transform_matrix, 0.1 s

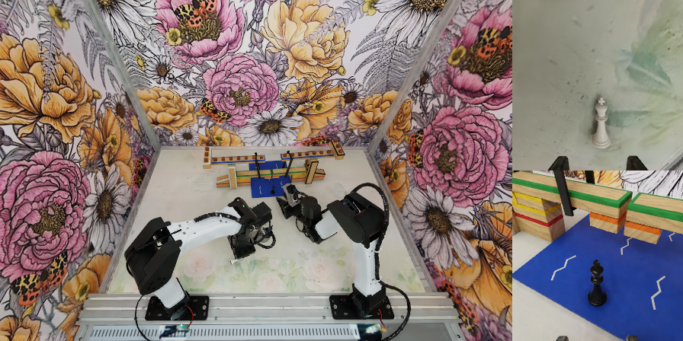R 413 -69 35, 79 55 -28, 57 -82 0, 36. L 164 102 70, -4 7 -100, -92 -39 1, 36. Camera -124 54 866, 64 -1 -77, -1 -100 1
right matrix: 0.230 0.571 0.788 0.413 0.163 -0.821 0.547 -0.069 0.959 0.003 -0.282 0.035; gripper: 0.036
left matrix: 0.393 -0.919 -0.040 0.164 -0.916 -0.395 0.072 0.102 -0.082 0.009 -0.997 0.070; gripper: 0.036

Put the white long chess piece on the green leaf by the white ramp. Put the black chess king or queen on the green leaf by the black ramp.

right matrix: 0.188 0.575 0.796 0.418 0.136 -0.818 0.559 -0.063 0.973 0.004 -0.232 0.048
left matrix: 0.393 -0.919 -0.041 0.165 -0.916 -0.395 0.071 0.100 -0.082 0.010 -0.997 0.071
